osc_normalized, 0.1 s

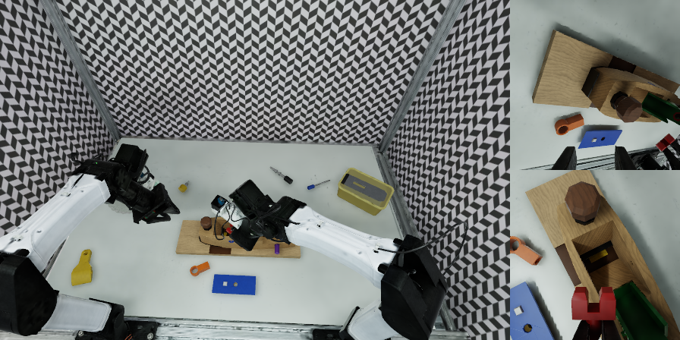R 240 2 140, 29 42 -86, 88 -47 6, 10. L 271 192 165, 14 -45 -88, 41 -78 46, 30. Camera -110 -51 817, 65 2 -76, 4 -100 1

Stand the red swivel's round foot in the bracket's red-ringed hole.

[0.020, -0.042, 0.018, 0.009, -0.073, 0.064, 1.00, 0.000, -0.054, 0.012, -0.057, -0.032, -0.087, 0.37]
